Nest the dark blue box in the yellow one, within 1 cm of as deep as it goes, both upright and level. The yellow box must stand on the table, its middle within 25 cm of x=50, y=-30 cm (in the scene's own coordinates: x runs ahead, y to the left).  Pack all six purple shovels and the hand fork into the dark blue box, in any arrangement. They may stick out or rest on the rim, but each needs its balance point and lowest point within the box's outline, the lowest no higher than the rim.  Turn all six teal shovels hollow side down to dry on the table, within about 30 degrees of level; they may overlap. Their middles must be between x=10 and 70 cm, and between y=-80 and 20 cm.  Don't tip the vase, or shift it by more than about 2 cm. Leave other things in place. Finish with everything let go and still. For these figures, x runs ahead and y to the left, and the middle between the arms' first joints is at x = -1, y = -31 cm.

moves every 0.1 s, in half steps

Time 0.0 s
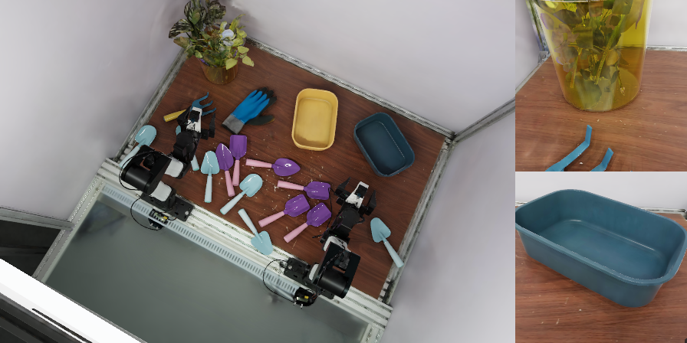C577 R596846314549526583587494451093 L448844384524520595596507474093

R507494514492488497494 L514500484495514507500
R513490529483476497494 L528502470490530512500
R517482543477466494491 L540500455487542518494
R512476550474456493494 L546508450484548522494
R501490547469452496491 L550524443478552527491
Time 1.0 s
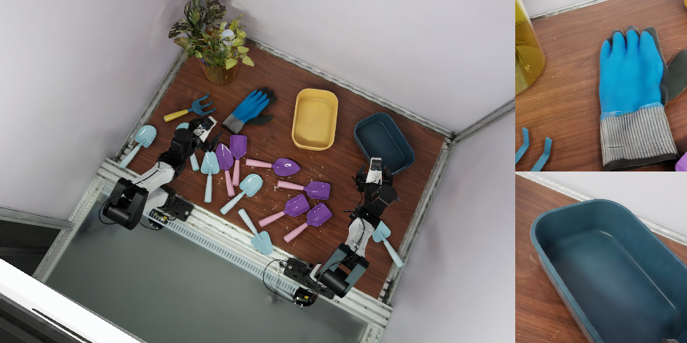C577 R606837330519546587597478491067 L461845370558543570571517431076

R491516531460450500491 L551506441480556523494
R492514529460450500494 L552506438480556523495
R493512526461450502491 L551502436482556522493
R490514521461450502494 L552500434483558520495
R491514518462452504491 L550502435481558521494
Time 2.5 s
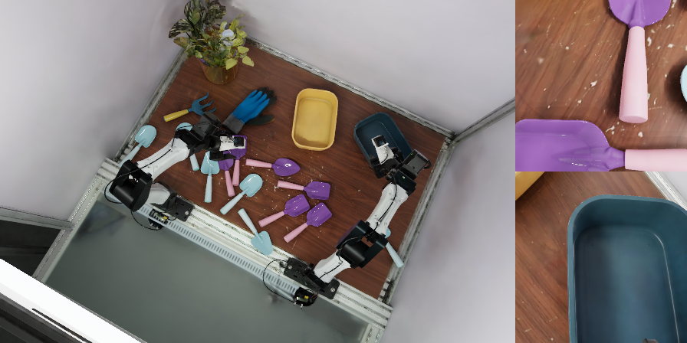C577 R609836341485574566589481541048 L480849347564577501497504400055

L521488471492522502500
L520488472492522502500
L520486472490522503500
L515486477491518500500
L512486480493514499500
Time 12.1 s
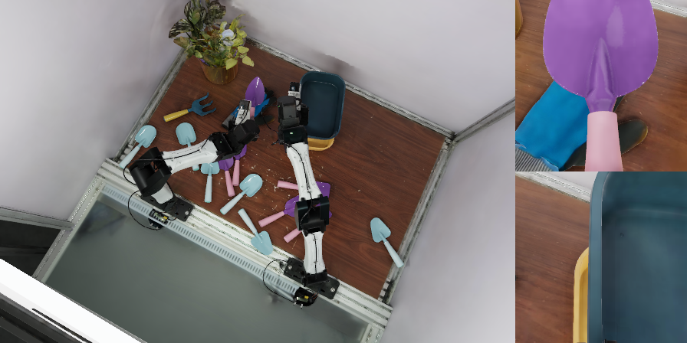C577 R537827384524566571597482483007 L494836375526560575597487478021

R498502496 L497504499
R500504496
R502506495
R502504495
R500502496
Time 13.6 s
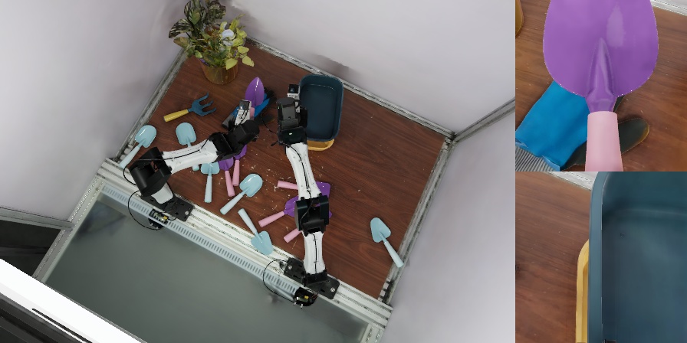C577 R537831383523569569597482485007 L493836375526561575597487478021

R506578504490496503493
R506596504489498501493
R503600505491498500493
R499592512
R498582514
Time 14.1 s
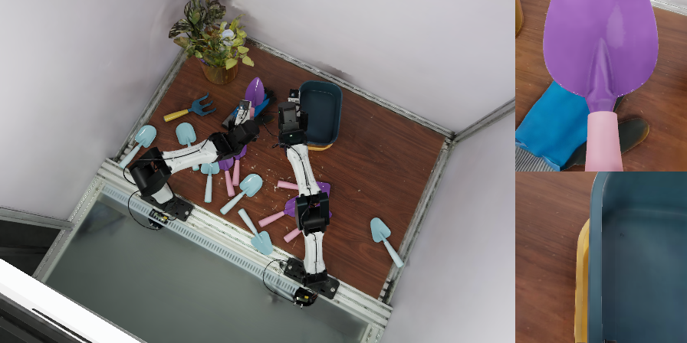C577 R538841382523571567597482486007 L493836375526561575597487478021

R497578513
R499572512
R498568510
R499562507
R499558507493498499493
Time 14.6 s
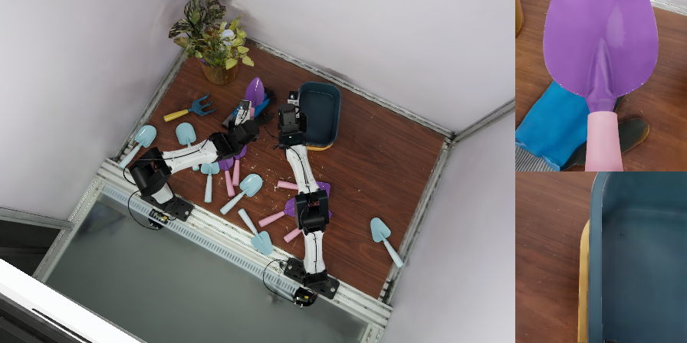C577 R537845382522570568597483485007 L493836375526561575597487478021

R500556504493498499521
R500554504493498499521
R500554504491498500517
R501560497488498499500
R502560495486498498500
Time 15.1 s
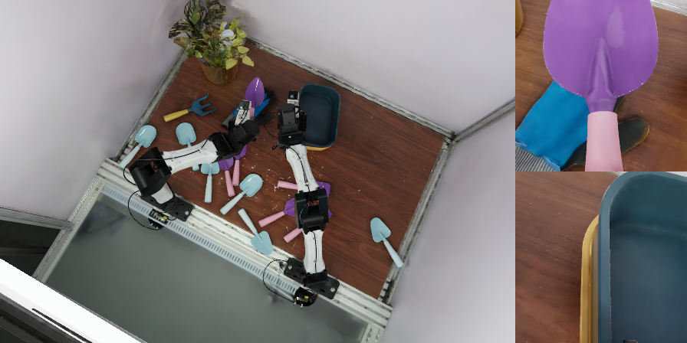C577 R537848384522570568597483486028 L493836375526561575597487478021

R502544495488498499500
R500524496494498501500
R500504496
hold
R499468494
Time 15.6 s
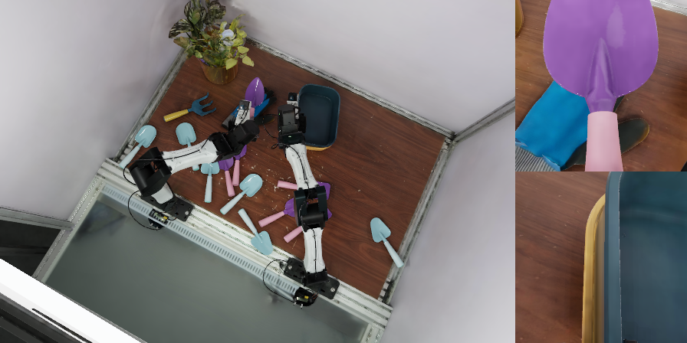C577 R537852383522572566598482487028 L493836375526561575597487478021

R503438492498498501500
R503408492500496500500
R503408496
R513406473503486501500
R520410447501474502500
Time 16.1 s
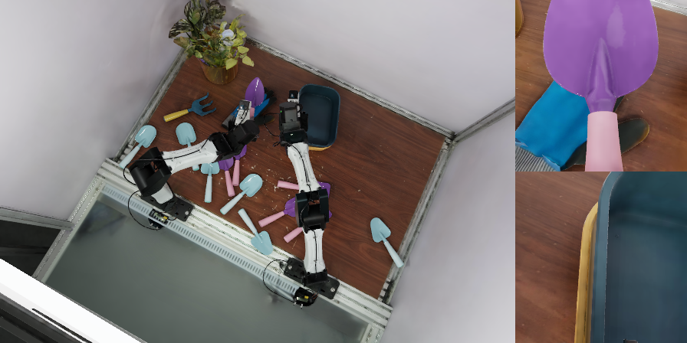C577 R539846381519575564598482492028 L493836375526561575597487478021

R519422453504476503500
R519434453504472503507
R514452453504468503507
R517470440502462504507 L522494509
R519464439504458504500 L542488517
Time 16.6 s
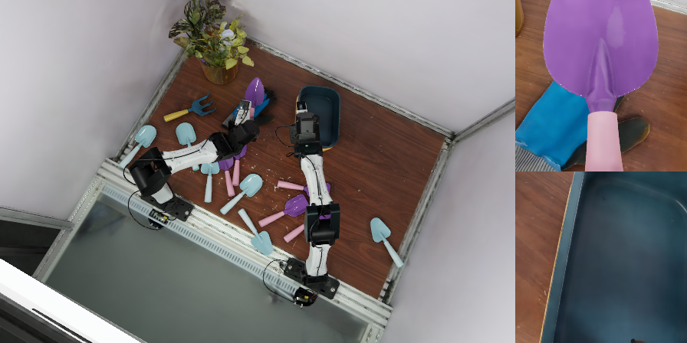C577 R546843368508579561598483509036 L494836375525561575597487478021

R515454445507456505505 L563480522
R510448448509454504500 L577480524
R506454445509450504500 L577488515
R503462440507450505500 L575496511
R501470435504448504505 L573500508
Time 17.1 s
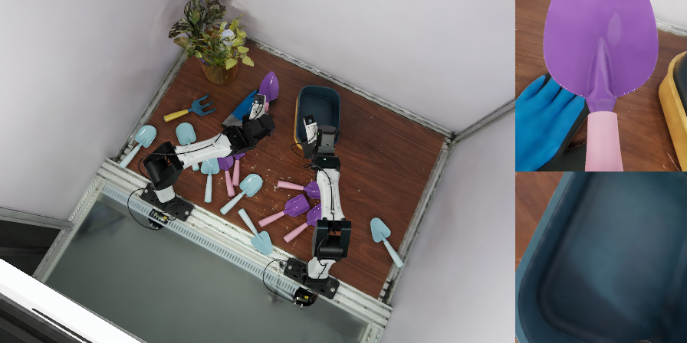C577 R552841355491580559594486533041 L508832379527560575596486476021

R499472431503446505505 L573502503
R493478425500442504505 L572504502
R489484420498440505500 L573504499
R483490417496438506500 L572506497
R478494412495436507500 L571510493
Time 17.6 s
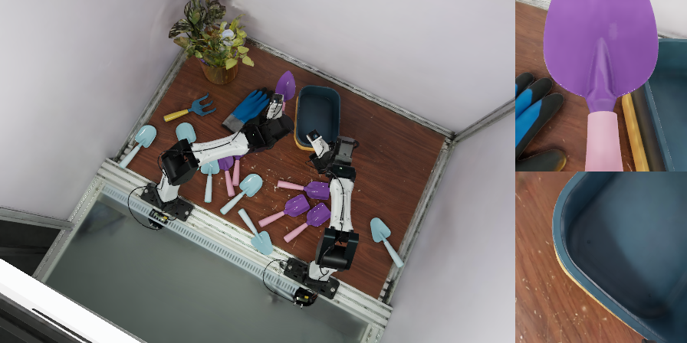C577 R556841343473581551580489559047 L523830378528560575596485476020

R470498410493436508500 L570512492
R467500409493434508500 L569516490498498505490
R460504408493434508500 L569516490499498507490
R459506409492434511500 L566518489501496506490
R459508413492438511500 L562520489501496506490
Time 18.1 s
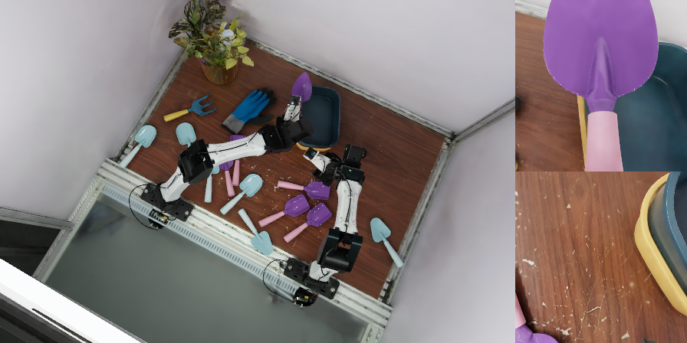C577 R554843330457583535554493584047 L537829376529560575596485475020

R460508421492446511500 L553522489499496507490
R463510431492454511500 L543522492499496507490
R469508448492468511500 L525522496499496507490
R474508453489474510500 L521524496499496507490
R476508456489478510500 L521524496501496506490
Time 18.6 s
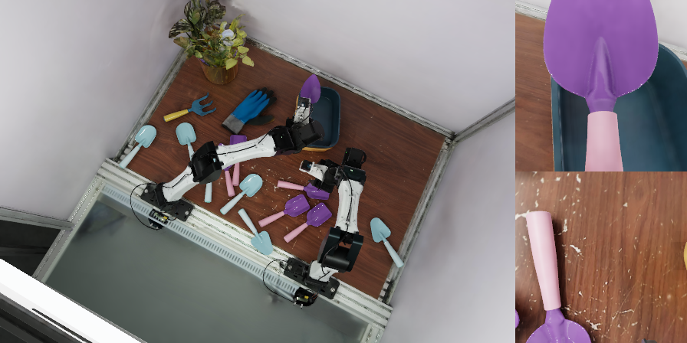C577 R551845322450583523533494594047 L544829375528560575596485476020

R477508458488478511500 L525522496501498506490
R477506460489480510500 L524524495501498506490
R478504462489482510500 L521524494501498506490
R479498463492484511500 L522522495501498506490
R479500463489484510500 L521524496501498506490
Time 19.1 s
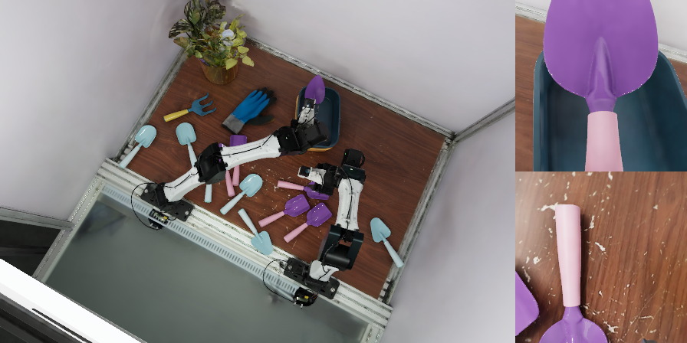C577 R550847318448584516522495597047 L548829374528560575596485476020

R482498469489488510500 L516524496501498506490
R482498473489492510500 L510526497501498506490
R485494479491496509500 L505524497501498506490
R484492481491498509500 L506522499
R485492483491500509500 L507522501
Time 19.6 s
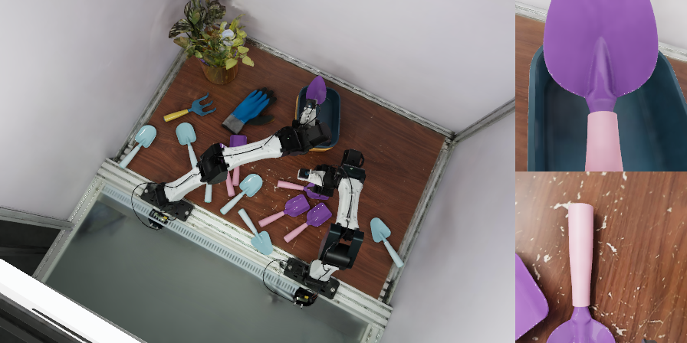C577 R550848317447584513518497598047 L549829374527561575596486476020

R485492483491500509500 L507522501
R487492487493500508500 L506520499
R491494491496500506500 L504514498
R494496496
R497498499 L500494500
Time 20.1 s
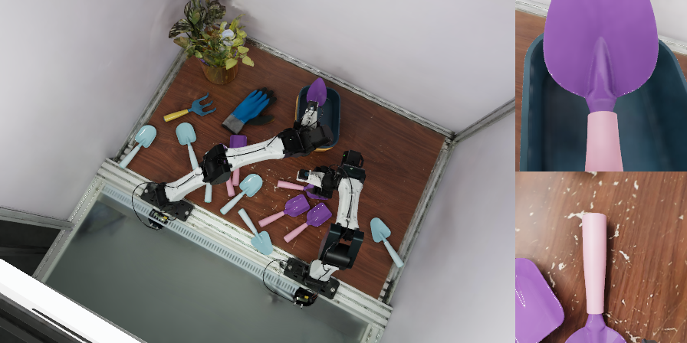C577 R548847315444582510519501598047 L550833374525561575597488477020

L499494503
L499496503
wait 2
R487516502 L497518499487502502504
R474534502 L495538498474506506500
R463550503 L495558494463510507500
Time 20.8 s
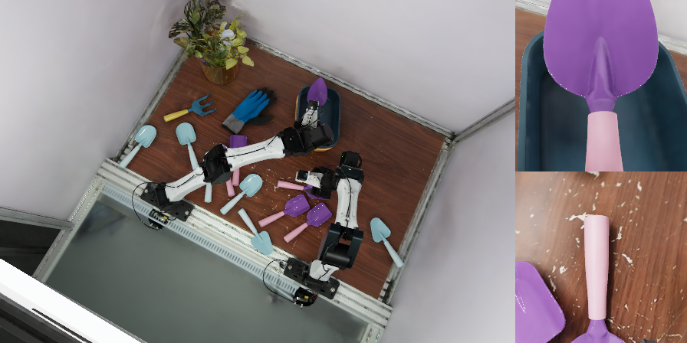C577 R546850314443582509518502598047 L551832373527564572596487476021

R457556504 L491582491457512513500
R459554512504502498500 L486594494458510514500
R463556516 L489594492462510513500
R469560518 L492576488471508508500
R472566516 L496556488479506504500
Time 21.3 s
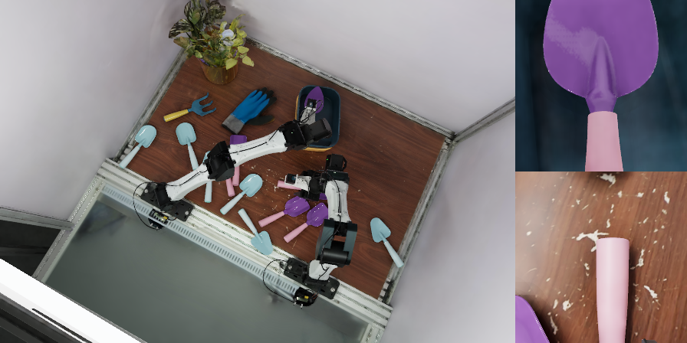C577 R538860313443582507516502599047 L549844373525577559596488475021

R483570515 L499534489487504502500
R492572515 L498530492490502503500
R498558514504504500500 L498522496492502502515
R498544514 L498522496492502502515
R500524513506502499494 L498522496492502502510
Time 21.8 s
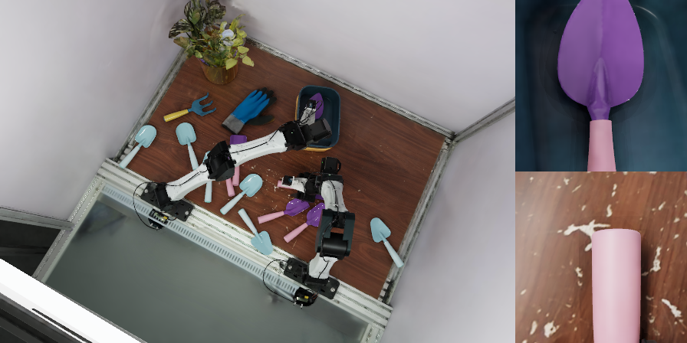C577 R536871314443582508517502599046 L549846372525578557596488474034

R498514510504502500494 L498522496492502502500
R497510504502502499489 L498522496494502501500
R498510501500502500489 L497518499
R497510499500502500489 L496514500
R497510499500502500489 L498504501
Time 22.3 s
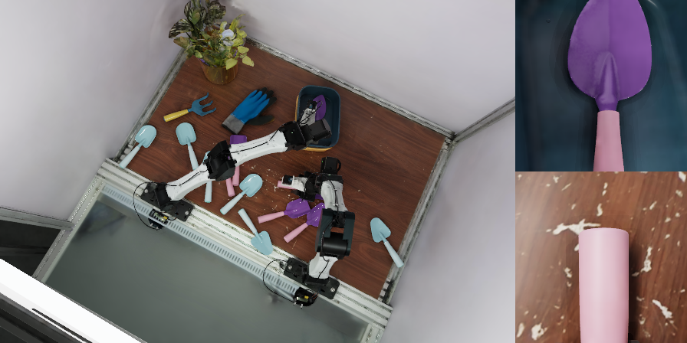C577 R536871315443582510517500599027 L550848372526579555596487474034

R497510499498502501489 L496506500
R499506498498502501489 L494504501
R499506498499500498489 L493502499
R501506497499500498494 L493498499
R501506497499500498494 L495496498
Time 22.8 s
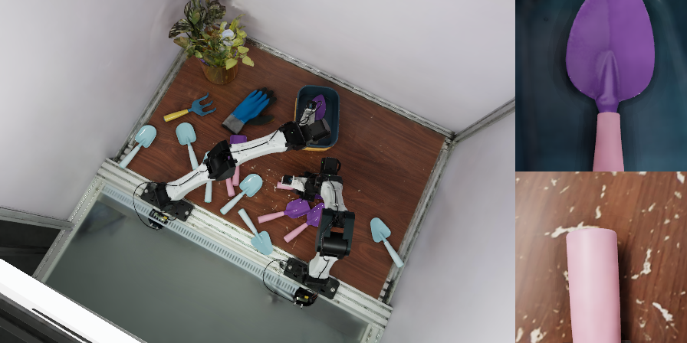C577 R536871315443581510518500598022 L549849372526580554596487474034

R501506497499500498494 L496474497508512507494
R501506497499500498504 L499448498519526511494
R501506497 L494428505527536513489
R503506496 L489408514533540512489
R504476498 L487406527529530503489
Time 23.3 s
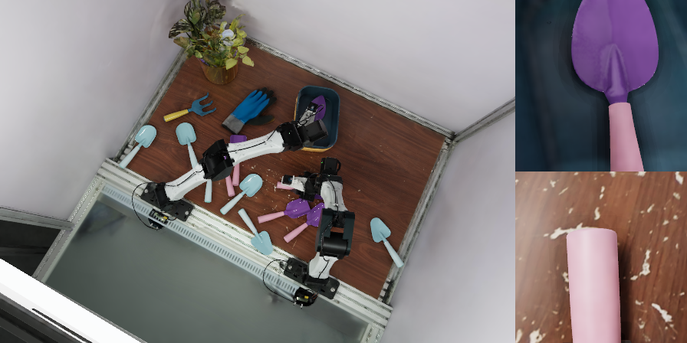C577 R536871315442581511518500598022 L546847371526580555591499459018

R506446499499502498500 L482418540523518497491
R510418502499504498500 L480436548519508493494
R509418504 L491448536515506490500
R523402520507514496500 L495452530512504489500
R538400521507524496500 L490456530510504488500
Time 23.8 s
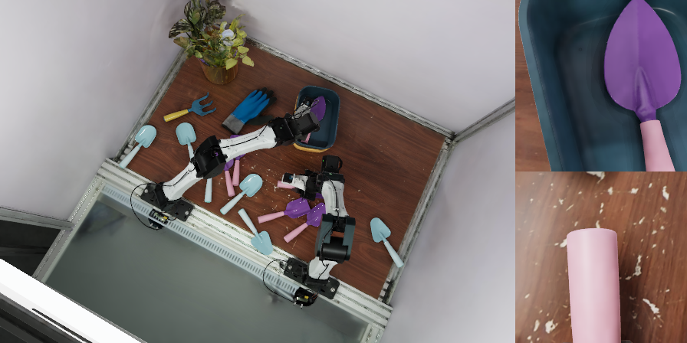C577 R536864315443582510521502598022 L541844377527577557589503454011

R546396524508530498500 L482462536510502488500
R560396535510540497500 L485472532509502491500
R566402538510546497500 L496482527509500491500
R551424530508536498500 L509480513509502491500
R555426533510538497500 L510482506507502492500
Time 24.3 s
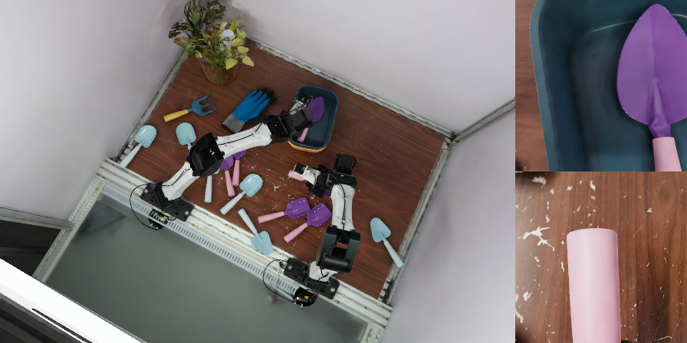C577 R546853320447582524542500591022 L538846380529576558589502454011

R561424536512542496500 L507484505508502494500
R571418543516548496500 L506490504506502495500
R577414551520552495500 L504494504504502496500
R576416553520552495500 L504492503
R577420555521552494500 L501490502
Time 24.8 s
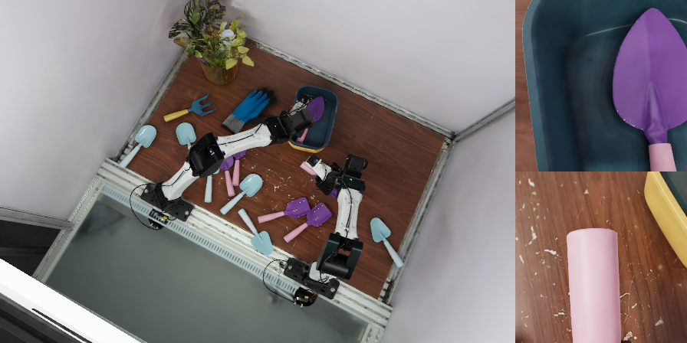C577 R556847324456582537565500576022 L538847381531575559589500454011

R582424557521554494500 L501488502
R585424558523556493500 L499488503
R588426559522556491500 L499488503
R591428561524558490500 L499486503
R594430562526558489500 L499488503
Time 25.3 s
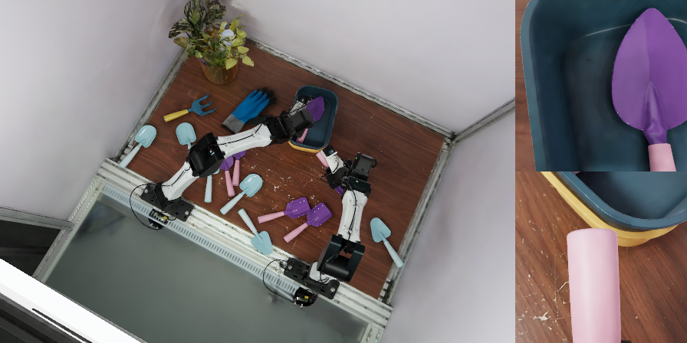C577 R568844331472582551585498552022 L539847381531575559588500453011

R597434563526560489500 L499488503
R599442562526560489500 L499488503
R599450562526560489500 L499488503
R597456559524558490500 L499488503
R590462553522552491500 L501488502
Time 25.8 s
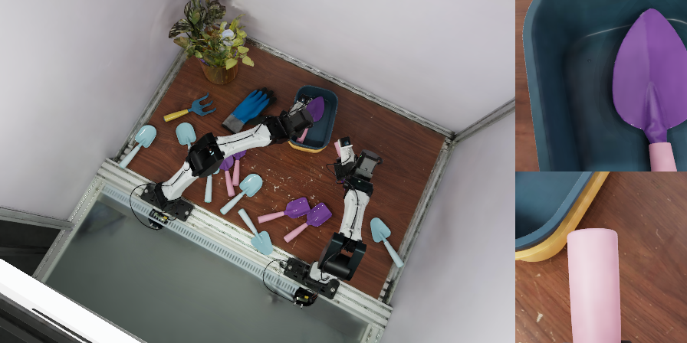C577 R581844339494579561598493519022 L538846381531575559588501453011

R582460546521546492500 L501490502
R565454539520534490500 L501494502
R558450536520530490500 L501496502
R556448535520526490500
R554448536520524490500
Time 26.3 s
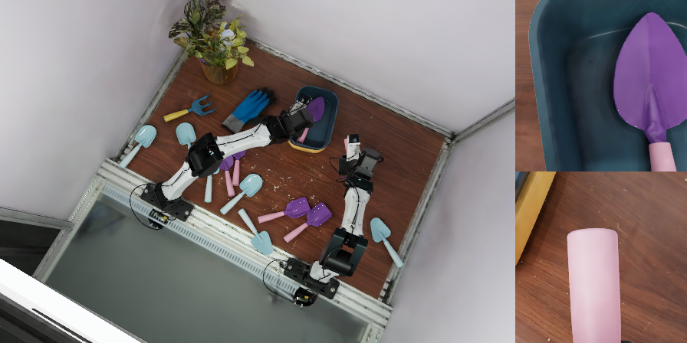C577 R586846341504579562600492504022 L538846381531574559588501453011

R552448536520522490500
R551446535521520489500
R551442535521520487500
R551444535519520488500
R545444531519518488500
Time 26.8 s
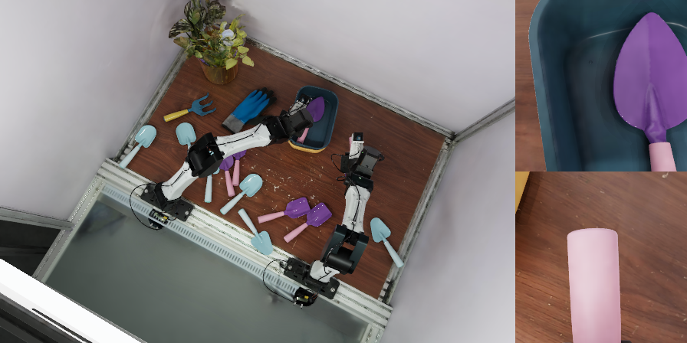C577 R590847343511578562599491495022 L538846381531574559588501453011

R539444529520514490500
R533442526518510491500
R530444525518506491500
R530444523517506489500
R530444523517506489500
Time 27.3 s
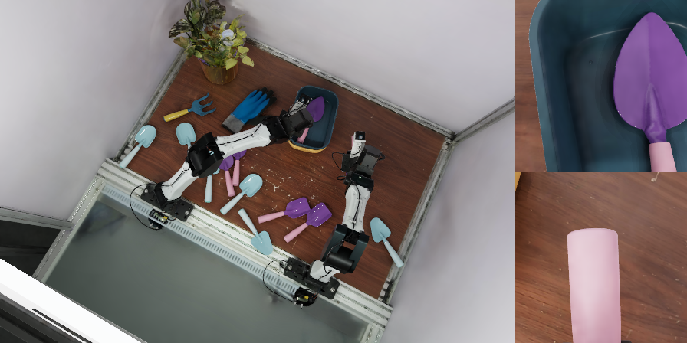C577 R592845344513576563599490492022 L538846381531574559588501453011

R526450520516504492500
R520460512512504494500
R510474506507502496500
R501484502
R498486501
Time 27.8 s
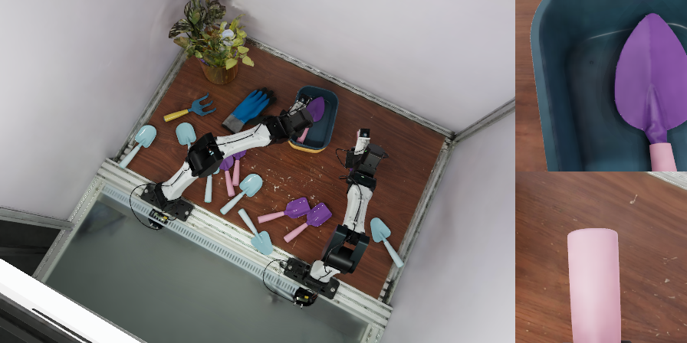C577 R595841347516573567599487490022 L538845381531574559588501453011

R497488499
R497490499
R497492499
hold
hold
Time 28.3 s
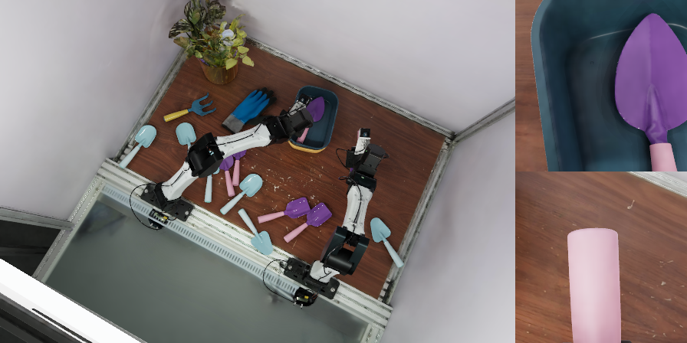C577 R595839347517572568599487489022 L538845381531574559588501453011

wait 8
R488502513 L496470500
R479500524498502501500 L491442500
R473500531 L486424498501502502500
R465508542496504502500 L461440497500506504500
R462524544492506502500 L441466494499510507500
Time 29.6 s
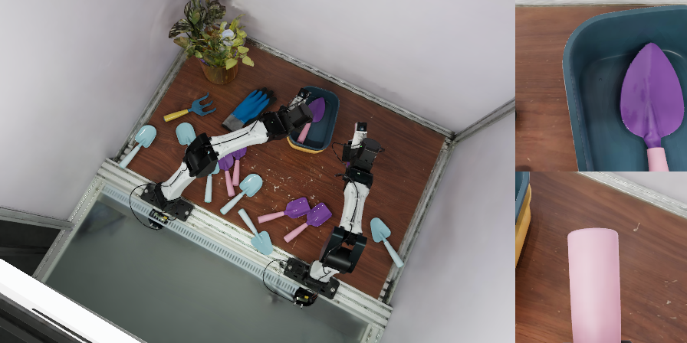C577 R590834353517569571599487489022 L536835382532573561588501453011

R461534547490508503500 L427496492496514511500
R459532548490510503500 L428518491495516512500
R461528547490510503500 L438524489495520507500
R463526548492512502500 L445522488494522505500
R463528548491512500500 L448516486495522503500
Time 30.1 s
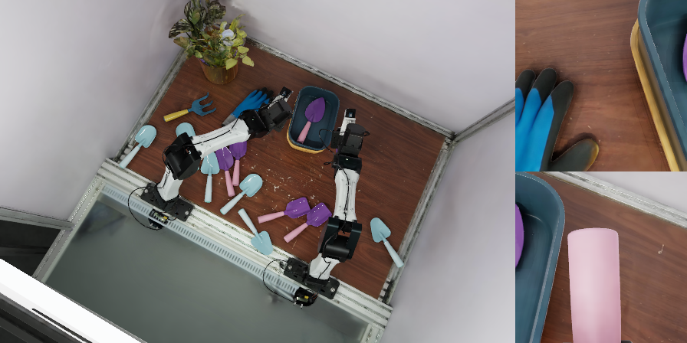C577 R581833364518569570598488486022 L517835382528576558586508449011

R463532546489512501500 L452508489496522500500
R463534546489510501500 L449510488496524502504
R464536545489510501500 L449514488496524502500
R463536543488510499500 L449516488496524502505
R463536543488510499500 L449518488496524502500
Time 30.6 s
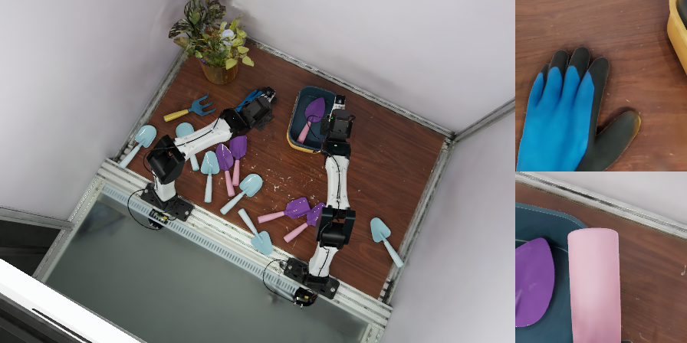C577 R572831375520569570598488483022 L502835383529578556582510443016

R462536544488510499500 L451518487496524502500
R462538544488512499500 L449518488496524502500
R463540543488512499500 L451516487495526503505
R463544541486512498500 L448518486495526503505
R464546540486510498500 L450518485495526503505
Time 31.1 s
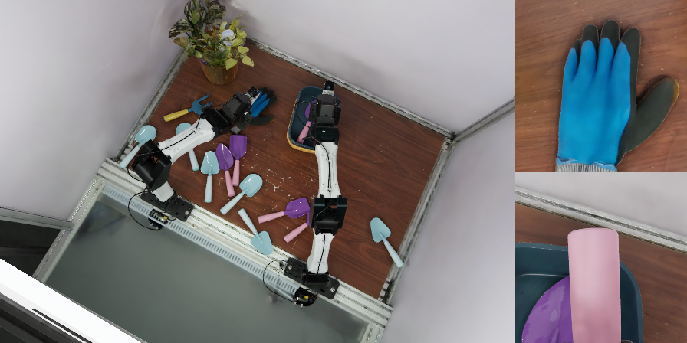C577 R563829387523568570597489479022 L488836383530580553577513437021

R463546539486510498500 L448522481495526503500
R479550520485508496500 L449522483495526503500
R492554502483508497500 L449522483495526503500
R504556489483506497500 L449522483495526503505
R507552492485506496500 L448524481493528504505
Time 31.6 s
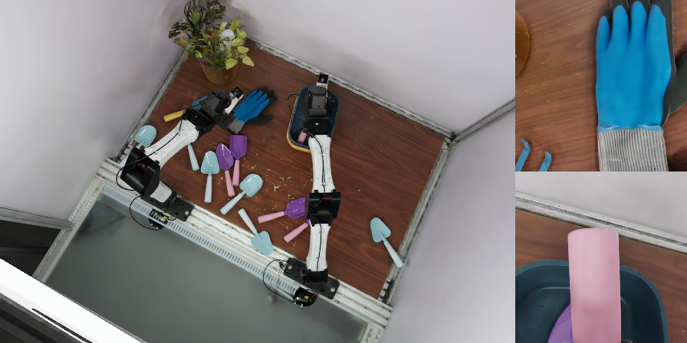C577 R558829391524570568597489477022 L473837384530581551572516432026

R504550496489504496500 L449526479491528505505
R505548497489502496500 L448528477491528505500
R504544498492502497500 L446530473489528505500
R501536497492500497500 L448530472489528505500
R501524497 L448530472489528505505
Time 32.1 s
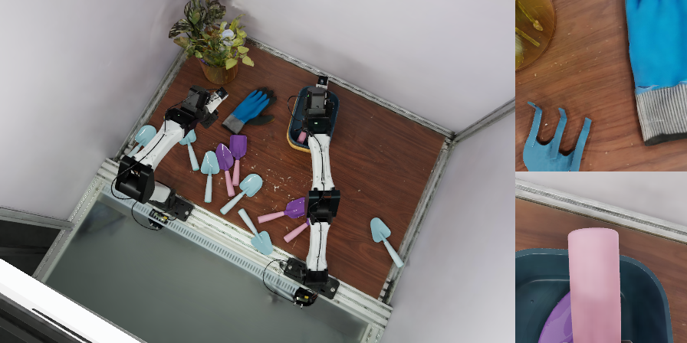C577 R559834390526572564596487475021 L458837384529583548566519427031

R499508498 L450530472490530503505
L450530472490530503505
L450530472489530501500
L452528472489530501500
R498496501 L454530472489530501500
